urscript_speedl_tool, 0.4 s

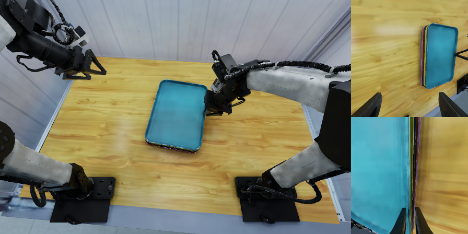R 124 559 303, -36 93 -2, 92 36 -18, 13. L -261 401 359, 50 84 18, 86 -48 -17, 76. Camera 615, 0 89 45, 100 0 0

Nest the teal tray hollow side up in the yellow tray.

speedl(in_tool([0.001, 0.001, -0.001, 0.00, 0.00, 0.01]), a=5) # right
rq_move(235) # right
speedl(in_tool([0.000, 0.000, 0.000, 0.00, 0.00, 0.00]), a=5) # left
rq_move(48) # left
